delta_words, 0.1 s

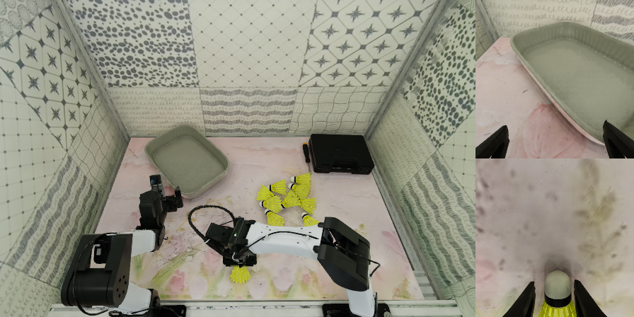R 2 855 270, -2 99 13, 100 2 1, 38. L -271 789 495, -7 39 92, 100 -4 9, 91. Camera 878, 0 77 64, 100 0 0

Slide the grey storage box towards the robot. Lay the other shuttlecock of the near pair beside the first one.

R right 5 down 1 near 3 tipright 2 close 1 L right 0
